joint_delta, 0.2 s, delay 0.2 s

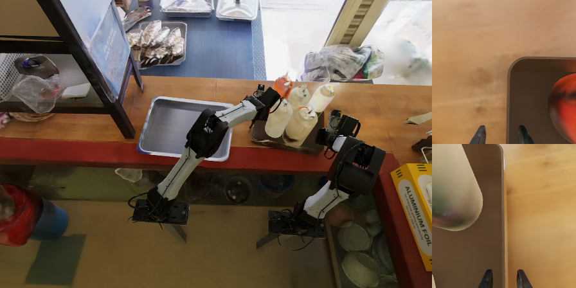R joints -23 97 46 -1 -11 -11, 383 -389 40, 63 -6 -77, -14 -99 -4, 24. L joints -42 141 118 -36 -21 -30, 481 -92 39, 59 -5 -81, -10 -99 -2, 31. Camera -192 44 947, 47 3 -88, 9 -100 1

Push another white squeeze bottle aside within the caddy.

R499515501508499487499 L508534526520520510499
